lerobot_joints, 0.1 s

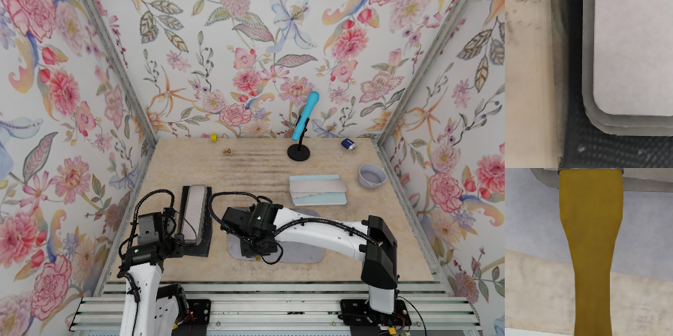R joints 69 112 99 -71 5 62, 153 59 122, 12 4 -99, 13 -99 -3, 17. L joints 13 40 31 -51 6 10, 186 330 98, 49 2 -87, 3 -100 -1, 39. Camera -124 67 863, 64 1 -77, 0 -100 -1
{"right_j1.pos": 69.5, "right_j2.pos": 112.5, "right_j3.pos": 98.6, "right_j4.pos": -71.5, "right_j5.pos": 5.4, "right_j6.pos": 61.8, "right_grip.pos": 18, "left_j1.pos": 13.5, "left_j2.pos": 40.3, "left_j3.pos": 30.7, "left_j4.pos": -51.4, "left_j5.pos": 5.5, "left_j6.pos": 10.0, "left_grip.pos": 42}

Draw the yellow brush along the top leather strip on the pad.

{"right_j1.pos": 70.2, "right_j2.pos": 122.5, "right_j3.pos": 112.4, "right_j4.pos": -80.2, "right_j5.pos": 0.8, "right_j6.pos": 62.7, "right_grip.pos": 13, "left_j1.pos": 13.5, "left_j2.pos": 40.3, "left_j3.pos": 30.7, "left_j4.pos": -51.4, "left_j5.pos": 5.5, "left_j6.pos": 10.0, "left_grip.pos": 42}
